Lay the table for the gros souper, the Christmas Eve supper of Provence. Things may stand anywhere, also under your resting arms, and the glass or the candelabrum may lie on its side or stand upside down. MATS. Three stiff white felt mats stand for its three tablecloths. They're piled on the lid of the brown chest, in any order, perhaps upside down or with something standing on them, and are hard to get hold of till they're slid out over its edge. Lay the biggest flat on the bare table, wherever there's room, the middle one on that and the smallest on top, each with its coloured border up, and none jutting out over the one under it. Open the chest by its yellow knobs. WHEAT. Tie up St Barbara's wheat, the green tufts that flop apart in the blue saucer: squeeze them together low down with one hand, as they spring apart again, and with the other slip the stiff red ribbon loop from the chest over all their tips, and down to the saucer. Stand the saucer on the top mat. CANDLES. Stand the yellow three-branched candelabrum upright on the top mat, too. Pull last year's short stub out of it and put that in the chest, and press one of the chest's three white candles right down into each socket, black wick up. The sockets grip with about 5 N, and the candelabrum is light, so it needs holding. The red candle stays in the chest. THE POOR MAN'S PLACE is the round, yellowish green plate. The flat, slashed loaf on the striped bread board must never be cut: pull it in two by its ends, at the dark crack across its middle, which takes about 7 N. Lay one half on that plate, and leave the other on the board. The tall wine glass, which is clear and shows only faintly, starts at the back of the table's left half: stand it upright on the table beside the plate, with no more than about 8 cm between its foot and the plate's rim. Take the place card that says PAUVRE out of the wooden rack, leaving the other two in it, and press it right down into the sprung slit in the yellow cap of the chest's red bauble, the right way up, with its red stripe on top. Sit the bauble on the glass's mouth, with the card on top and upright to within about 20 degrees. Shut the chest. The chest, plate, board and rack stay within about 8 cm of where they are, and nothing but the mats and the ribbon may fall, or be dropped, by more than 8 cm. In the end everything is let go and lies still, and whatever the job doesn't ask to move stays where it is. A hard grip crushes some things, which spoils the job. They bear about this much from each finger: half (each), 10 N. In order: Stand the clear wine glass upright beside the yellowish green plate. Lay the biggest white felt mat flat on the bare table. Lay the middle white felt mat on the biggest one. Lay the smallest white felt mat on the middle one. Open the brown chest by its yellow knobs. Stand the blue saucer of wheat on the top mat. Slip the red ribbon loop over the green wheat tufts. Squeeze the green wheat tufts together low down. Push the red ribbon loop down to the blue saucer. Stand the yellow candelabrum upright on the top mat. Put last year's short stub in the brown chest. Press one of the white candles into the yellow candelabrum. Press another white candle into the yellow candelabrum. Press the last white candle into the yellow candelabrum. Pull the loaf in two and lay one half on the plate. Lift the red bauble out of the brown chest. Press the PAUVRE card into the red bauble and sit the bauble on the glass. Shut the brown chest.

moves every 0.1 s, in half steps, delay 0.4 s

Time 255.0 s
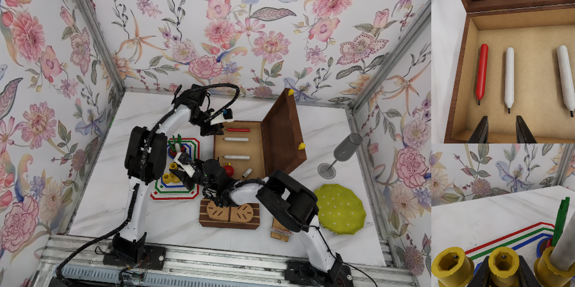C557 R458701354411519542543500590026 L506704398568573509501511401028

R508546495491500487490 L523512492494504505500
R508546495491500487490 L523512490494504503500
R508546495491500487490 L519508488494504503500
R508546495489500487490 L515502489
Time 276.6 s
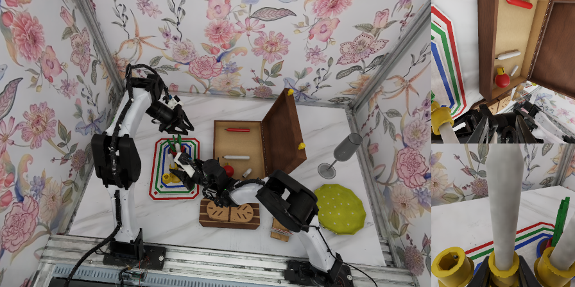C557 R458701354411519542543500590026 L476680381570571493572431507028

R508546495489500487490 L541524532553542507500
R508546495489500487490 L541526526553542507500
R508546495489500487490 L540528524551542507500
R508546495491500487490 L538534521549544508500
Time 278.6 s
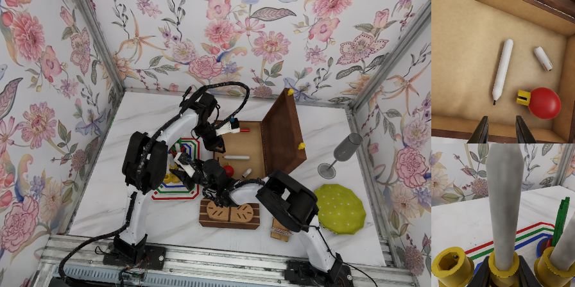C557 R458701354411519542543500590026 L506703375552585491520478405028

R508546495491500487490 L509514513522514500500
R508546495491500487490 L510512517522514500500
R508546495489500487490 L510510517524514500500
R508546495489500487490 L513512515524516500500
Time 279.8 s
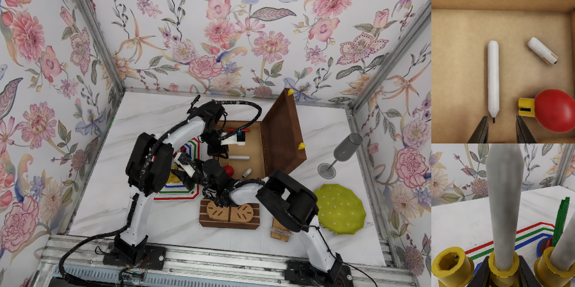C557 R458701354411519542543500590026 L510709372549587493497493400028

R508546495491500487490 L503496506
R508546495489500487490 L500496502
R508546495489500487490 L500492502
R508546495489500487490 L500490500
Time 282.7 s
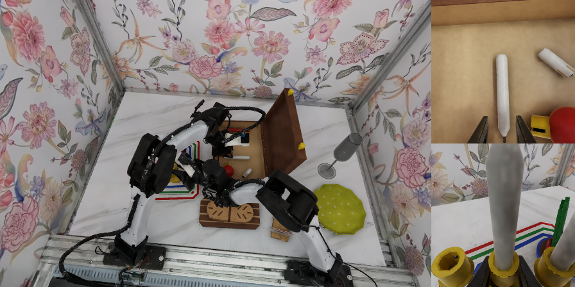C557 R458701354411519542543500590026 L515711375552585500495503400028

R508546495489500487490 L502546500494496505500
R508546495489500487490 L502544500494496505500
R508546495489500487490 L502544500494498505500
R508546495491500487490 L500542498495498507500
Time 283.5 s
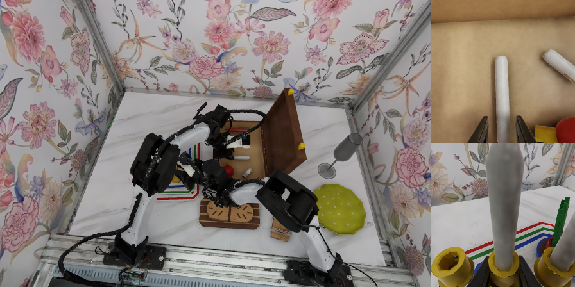C557 R458701354411519542543500590026 L516715375552586499495501400028

R508546495489500487490
R508546495491500487490 L500502502500500500486
R508546495491500487490 L500502502500500500486
R508546495491500487490 L500502500500500500492
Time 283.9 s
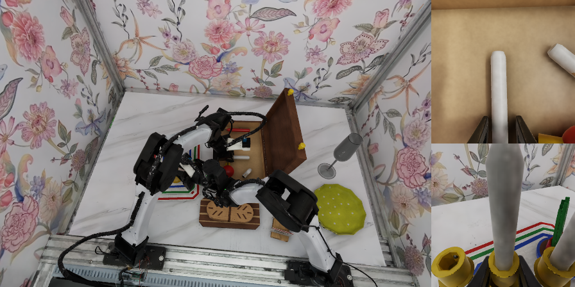C557 R458701354411519542543500590026 L516719374550587497496499400028

R508546495489500487490
R508546495489500487490
R508546495491500487490
R508546495491500487490 L500502498498500500492
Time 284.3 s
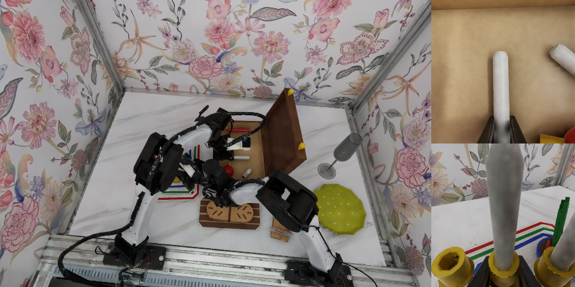C557 R458701354411519542543500590026 L516719375550587498496500400015

R508546495491500487490 L500502498498500500492
R508546495489500487490 L500502498498500500494
R508546495489500487490 L500502498498500500494
R508546495489500487490 L500502498498500500494
R508546495491500487490 L498500496
R508546495491500487490 L498500496
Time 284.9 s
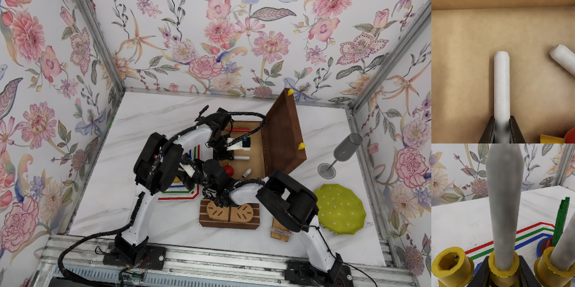C557 R458701354411519542543500590026 L516719375550587498496500400014

R508546495491500487490 L495488492496500502490
R508546495489500487490 L493478489494500503490
R508546495489500487490 L489454489492496505490
R508546495489500487490 L487428491492492503490
R508546495491500487490 L478400496492480501490
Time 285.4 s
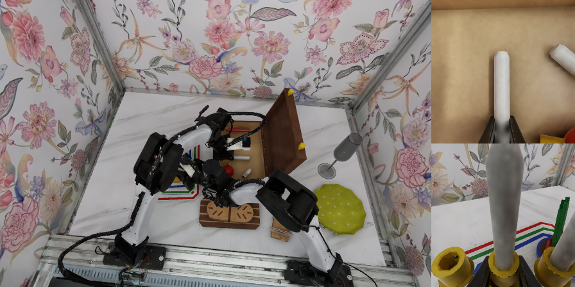C557 R458701354411519542543500590026 L516719375550587498496500400014

R508546495491500487490 L466380499494470499490
R508546495491500487490 L449360497493460495490
R508546495489500487490 L438342504495450492490
R508546495489500487490 L428344505493446491490
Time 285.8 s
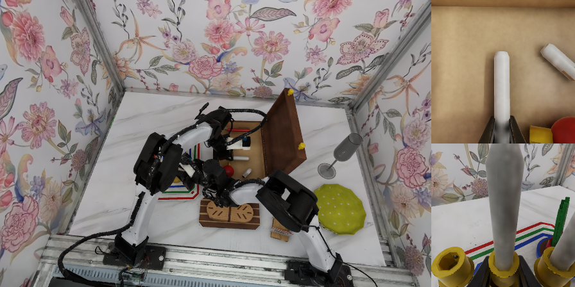C557 R458701354411519542543500590026 L515717373548588495497495400014

R508546495489500487490 L423362497489444491490
R508546495491500487490 L425382489487446491490
R508546495491500487490 L426392485485448489490
R508546495491500487490 L428402480483448488490
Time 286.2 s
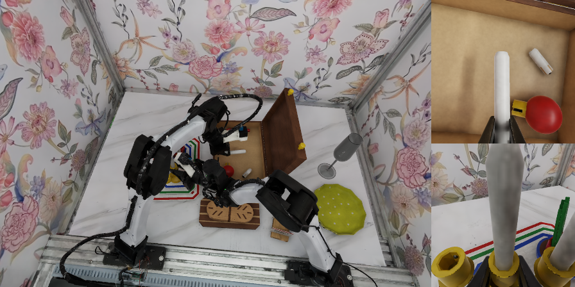C557 R458701354411519542543500590026 L510702372549587497516488402014

R508546495489500487490 L430406480483450486490
R508546495489500487490 L434414478480450482490
R508546495489500487490 L438418476480452480490
R508546495491500487490 L440426475480454478490
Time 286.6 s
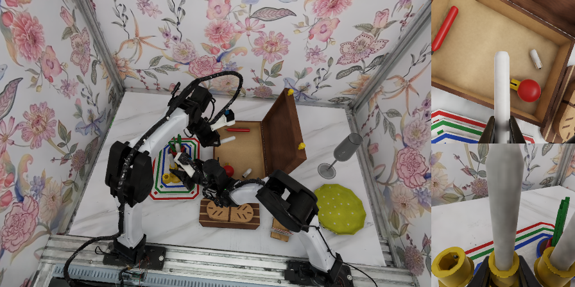C557 R458701354411519542543500590026 L499687373551586505541481411014

R508546495491500487490 L441430473478454478490
R508546495491500487490 L443434473478456476490
R508546495489500487490 L445438473478456476490
R508546495489500487490 L447442473476458476490
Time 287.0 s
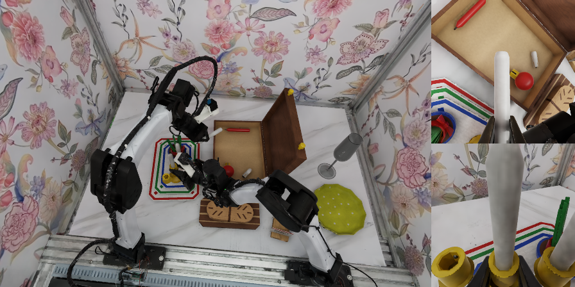C557 R458701354411519542543500590026 L489678372553584510561470427014

R508546495489500487490 L449444473476458476490
R508546495491500487490 L451446472474460476490
R508546495491500487490 L451448470474460474490
R508546495491500487490 L455450468474460474490
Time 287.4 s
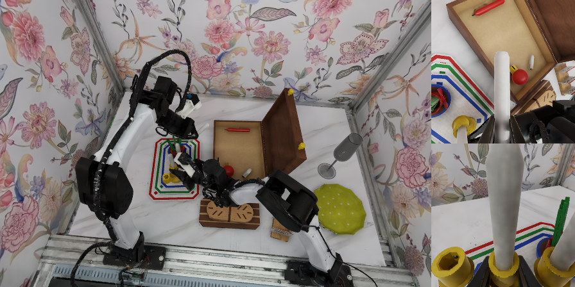C557 R458701354411519542543500590026 L479673371557582512573457447014

R508546495489500487490 L457450468474460474490
R508546495489500487490 L463450467472462474490
R508546495489500487490 L465452467472462474490
R508546495491500487490 L467456467472464474490
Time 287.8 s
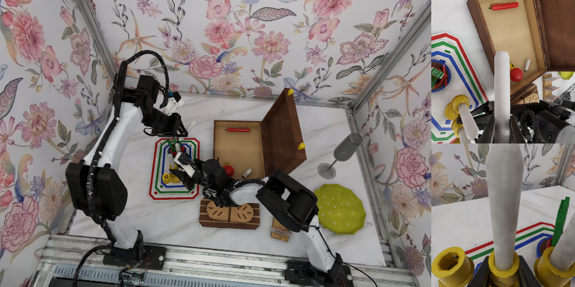C557 R458701354411519542543500590026 L472670370560579513578446469014

R508546495491500487490 L467454467472464474490
R508546495491500487490 L471454467472464474490
R508546495489500487490 L475456466470464475490
R508546495489500487490 L479458464470464475490
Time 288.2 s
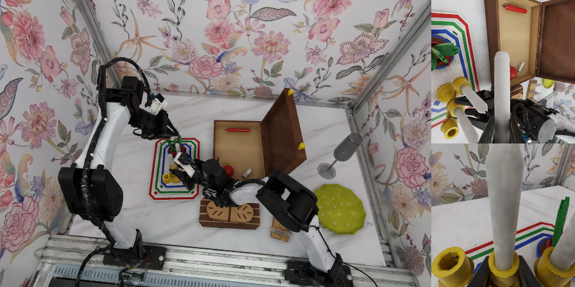C557 R458701354411519542543500590026 L463668368564575513576435499014

R508546495489500487490 L481458464470464475490
R508546495491500487490 L482462461470464475490
R508546495491500487490 L484466461468464475490
R508546495491500487490 L488470461466464475490
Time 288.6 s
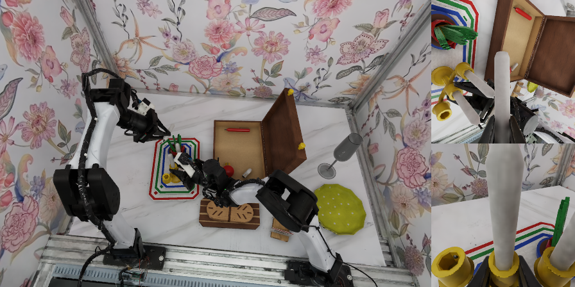C557 R458701354411519542543500590026 L457666366568572514568431524014

R508546495489500487490 L491470463466464475490
R508546495489500487490 L494474460466464475490
R508546495489500487490 L496474460466462475490
R508546495491500487490 L498478460466462475490
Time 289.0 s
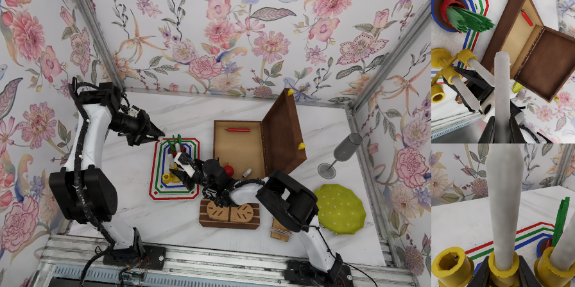C557 R458701354411519542543500590026 L453665364571569514556432548014

R508546495491500487490 L501478462466462475490
R508546495491500487490 L501482464466464475490
R508546495489500487490 L503484466466464475490
R508546495489500487490 L505488467466462475490
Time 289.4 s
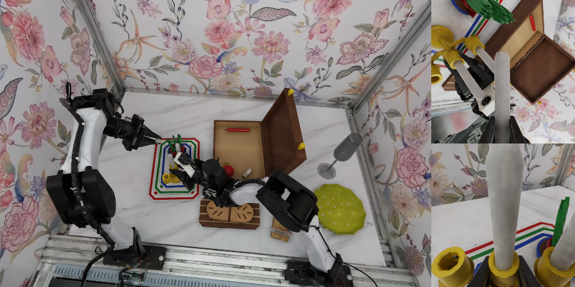C557 R458701354411519542543500590026 L451666360574565515540439569014

R508546495489500487490 L507490467466462475490
R508546495491500487490 L507490469466462475490
R508546495491500487490 L507492471468462475490
R508546495491500487490 L509496469468464475490
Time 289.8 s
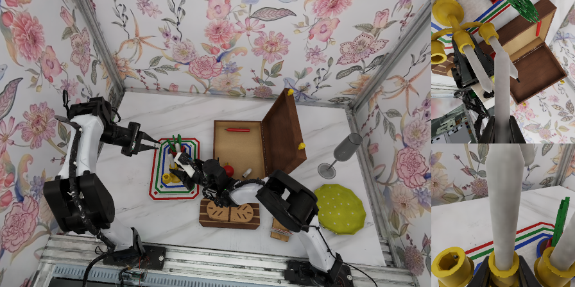C557 R458701354411519542543500590026 L450668356577562515522452585014

R508546495489500487490 L513498467468466475490
R508546495489500487490 L513500467470468477490
R508546495491500487490 L515500466470468477490
R508546495491500487490 L510492475480476482490
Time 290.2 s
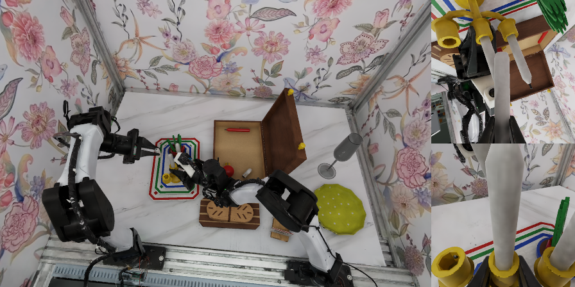C557 R458701354411519542543500590026 L451671351579559517503469595014

R508546495491500487490 L508494481484478483490
R508546495489500487490 L507496485486480483490
R508546495489500487490 L508500483486482483490
R508546495489500487490 L507496487491484487490
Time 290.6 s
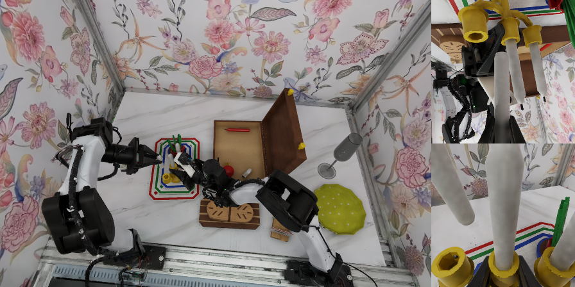C557 R458701354411519542543500590026 L453675346581556518488487598014

R508546495491500487490 L505494491497488488490
R508546495491500487490 L503494494499490490490
R508546495491500487490 L503494494499492490490
R508546495489500487490 L503494494501494490490
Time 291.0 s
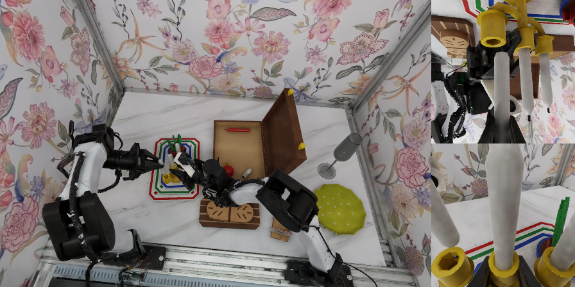C557 R458701354411519542543500590026 L453678344582554519480496598014

R508546495489500487490 L503492494501496492490
R508546495489500487490 L503488492503496492490
R508546495491500487490 L503486494503496492490
R507546493491500487490 L503486492501496492490
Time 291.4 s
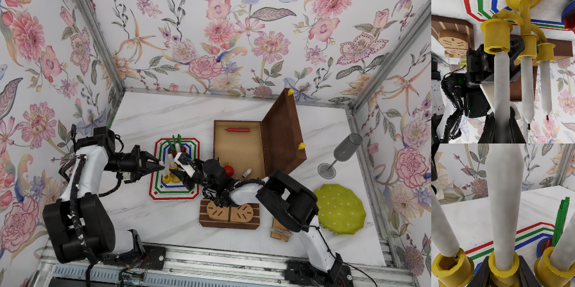C557 R458701354411519542543500590026 L454681344582554520477499597014

R508546495491500487490 L503486492501496492490
R508546495489500487490 L503486490501496492490
R510546495489500487490 L503486492501496492490
R508546495489500487490 L503486492501496494490
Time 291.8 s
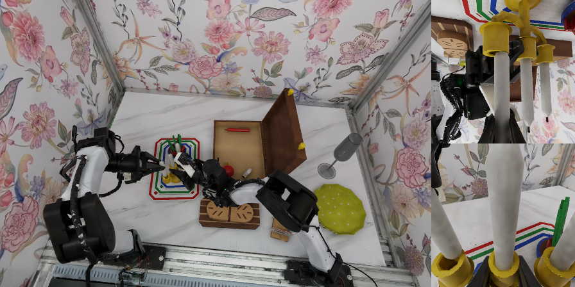C557 R458701354411519542543500590026 L454681344582554521476499597014

R508546495491500487490 L501486494
R508546495491500487490 L502492496
R508546495491500487490 L502496498
R508546495489500487490
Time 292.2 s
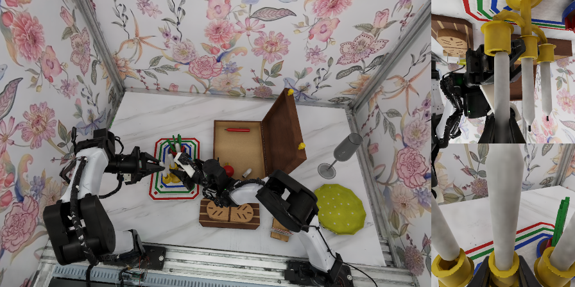C557 R458701354411519542543500590026 L454681344582552522475499597014

R508546495489500487490
R508546495489500487490
R508546495491500487490
R508546495491500487490
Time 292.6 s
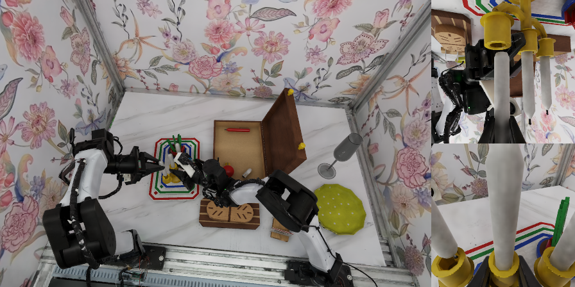C557 R458701354411519542543500590026 L454680343583550523474498597014

R508546495491500487490
R508546495489500487490 L502502498
R508546495489500487490
R508546495489500487490 L502504498498502500490
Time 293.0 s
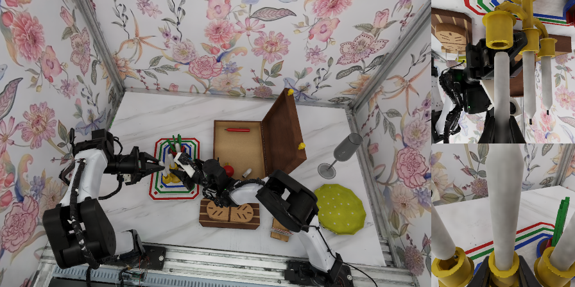C557 R458701354411519542543500590026 L454680343583550523474499597014

R508546495491500487490 L502504500
R508546495491500487490 L500508502496500498490
R508546495491500487490 L498512504494500499490
R508546495489500487490 L498518504490500499490
R508546495489500487490 L499520506488500497490
R508546495489500487490 L499520506490500497490
R508546495491500487490 L498516504492500499490
R508546495491500487490 L500512504494500499490
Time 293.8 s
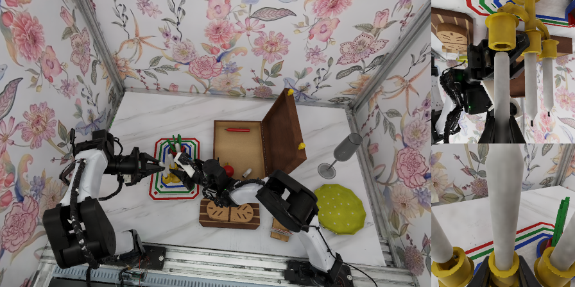C557 R458701354411519542543500590026 L454680343583550523474500597014

R508546495491500487490 L500510502
R508546495489500487490 L498510502
R508546495489500487490 L498510504
R508546495489500487490 L500510504
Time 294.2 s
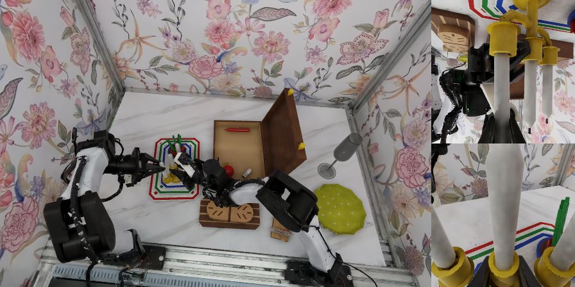C557 R458701354411519542543500590026 L454682343584550521474504596014

R508546495491500487490 L500506502
R508546495491500487490
R508546495491500487490
R508546495489500487490
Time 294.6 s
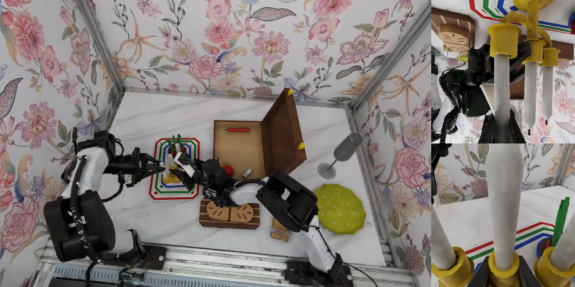C557 R458701354411519542543500590026 L454682343584550520474505596014

R508546495489500487490
R508546495489500487490 L500508498500502502490
R507546493491500487490 L498516496502500504490
R508546495491500487490 L497522494505502506490
R508546495491500487490 L497524492505502508490
R508546495489500487490 L497522492505502510490
R508546495489500487490 L497524490505502510490
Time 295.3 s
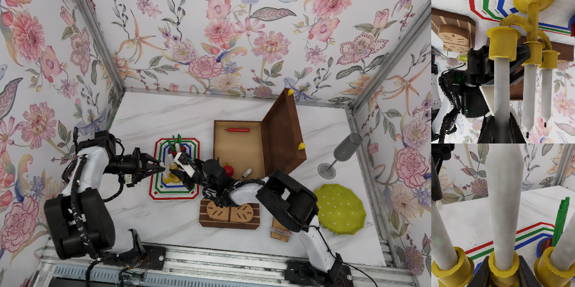C557 R458701354411519542543500590026 L454683344584550520474506596014

R508546495489500487490 L495528490505502512490
R508546495491500487490 L495526490505502512490
R508546495491500487490 L495522490503502512490
R508546495491500487490 L495522492501502512490
